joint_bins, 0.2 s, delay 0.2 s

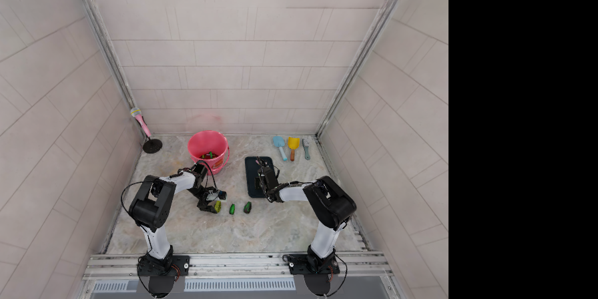R joints 29 106 45 17 18 18, 403 -143 23, 75 5 -66, -7 100 0, 9. L joints -21 104 57 -40 40 83, 242 95 30, -21 -60 -77, 96 -28 -4, 60. Camera -127 66 892, 65 -1 -76, -1 -100 0

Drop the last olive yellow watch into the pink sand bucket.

117 117 129 115 65 97 0 123 115 136 150 118 73 136
